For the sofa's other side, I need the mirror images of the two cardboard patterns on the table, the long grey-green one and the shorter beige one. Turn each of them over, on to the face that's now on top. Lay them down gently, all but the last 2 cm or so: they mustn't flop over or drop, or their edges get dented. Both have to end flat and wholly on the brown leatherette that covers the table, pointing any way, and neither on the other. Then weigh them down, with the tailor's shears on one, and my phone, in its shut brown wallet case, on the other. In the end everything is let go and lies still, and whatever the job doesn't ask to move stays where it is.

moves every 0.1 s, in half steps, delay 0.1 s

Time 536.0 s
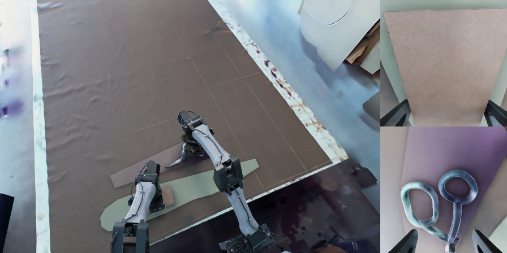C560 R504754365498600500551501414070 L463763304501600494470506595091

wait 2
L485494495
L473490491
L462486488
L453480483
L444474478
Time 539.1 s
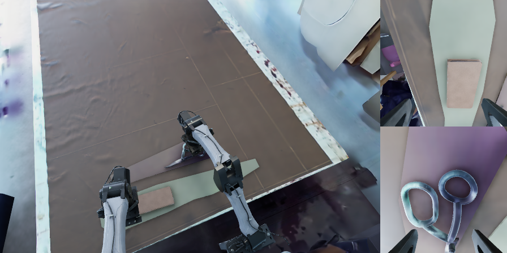C560 R504754365498600500551501414070 L445734289501600494471506596091

hold
hold
hold
hold
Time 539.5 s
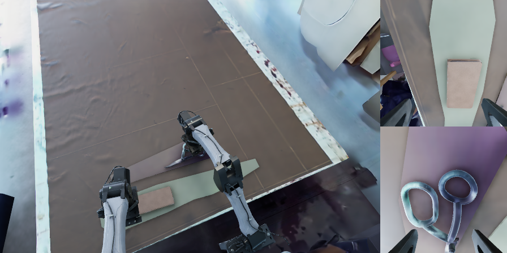C560 R504754365498600500551501414070 L445734289501600494471506596091

hold
hold
hold
hold
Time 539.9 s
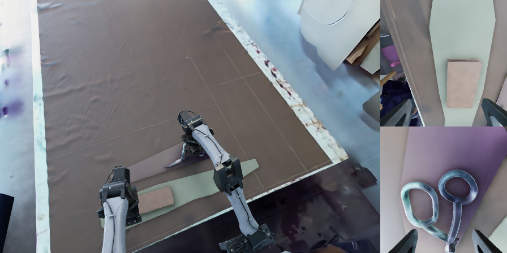C560 R504754365498600500551501414070 L445734289501600494471506596091

done
